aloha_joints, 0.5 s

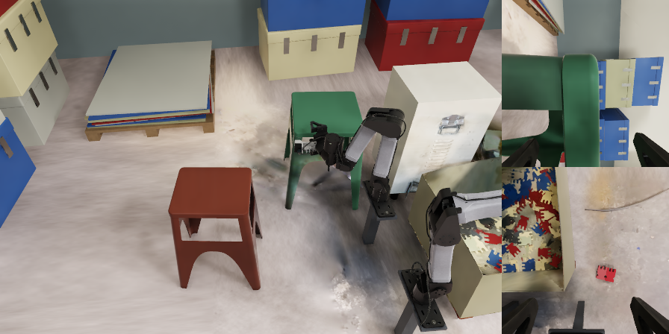R joints -13 77 100 -85 -6 -11, 274 -265 594, 46 1 -89, -2 -100 -2, 92. L joints 153 90 18 74 48 -92, -241 483 455, -24 97 0, -1 0 100, 92. Camera -546 -797 1469, 2 73 -68, 100 -7 -4
[2.666, 1.566, 0.307, 1.287, 0.845, -1.603, 1.00, -0.231, 1.342, 1.738, -1.485, -0.104, -0.187, 1.00]

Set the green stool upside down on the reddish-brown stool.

[2.581, 1.647, 0.391, 1.256, 0.754, -1.593, 0.96, -0.231, 1.342, 1.738, -1.485, -0.104, -0.187, 1.00]
